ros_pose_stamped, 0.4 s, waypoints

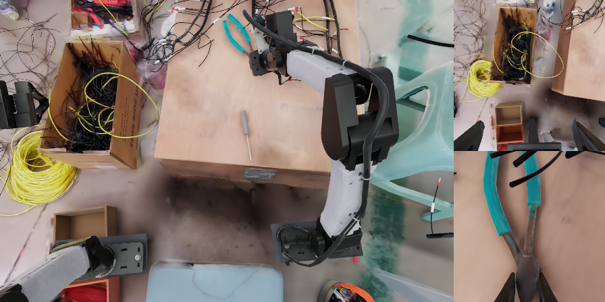R 529 -165 23, 53 17 -83, 30 -95 -1, 22. L 273 309 312, 47 -2 -88, 0 -100 3, 92. Camera 51 -15 731, 28 -5 -96, -7 -100 3
right_pose: {position: {x: 0.5286, y: -0.1652, z: 0.0231}, orientation: {x: -0.946, y: -0.142, z: -0.286, w: 0.049}}
right_gripper: {position: 0.0223}
left_pose: {position: {x: 0.2729, y: 0.3087, z: 0.3124}, orientation: {x: 0.971, y: 0.003, z: 0.240, w: 0.012}}
left_gripper: {position: 0.0918}

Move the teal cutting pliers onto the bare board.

right_pose: {position: {x: 0.3650, y: -0.1715, z: 0.0394}, orientation: {x: -0.951, y: 0.083, z: -0.296, w: -0.029}}
right_gripper: {position: 0.0000}
left_pose: {position: {x: 0.2731, y: 0.3087, z: 0.3127}, orientation: {x: 0.970, y: 0.003, z: 0.241, w: 0.013}}
